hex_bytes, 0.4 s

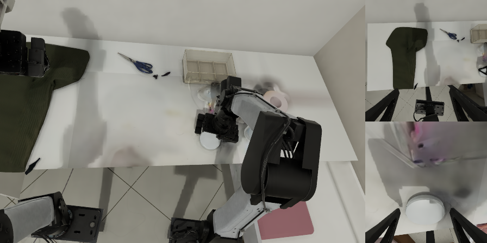R 227 679 299, 0 100 1, 98 0 -18, 93. L -250 380 291, 1 88 47, 100 -2 3, 94. Camera 699, 16 88 45, 98 -18 0

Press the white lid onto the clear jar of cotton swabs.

8017FF8048007F47FE0F3800800800800800800002
